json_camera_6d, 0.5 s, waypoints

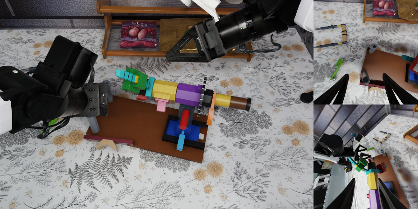R 39 -98 484, -88 30 37, 29 -29 91, 50. L -163 -11 581, 1 -3 100, 100 -3 -1, 78. Camera 590, 1 -59 -81
{"right": {"position": [0.039, -0.098, 0.484], "rotation": [-0.382, -0.909, -0.165, 0.291, -0.288, 0.912], "gripper": 0.050}, "left": {"position": [-0.163, -0.011, 0.581], "rotation": [-0.035, -0.999, -0.026, 0.999, -0.034, -0.012], "gripper": 0.078}}

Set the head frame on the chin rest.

{"right": {"position": [0.039, -0.098, 0.484], "rotation": [-0.383, -0.909, -0.165, 0.292, -0.288, 0.912], "gripper": 0.049}, "left": {"position": [-0.131, 0.110, 0.554], "rotation": [0.080, -0.974, -0.211, 0.990, 0.103, -0.099], "gripper": 0.078}}
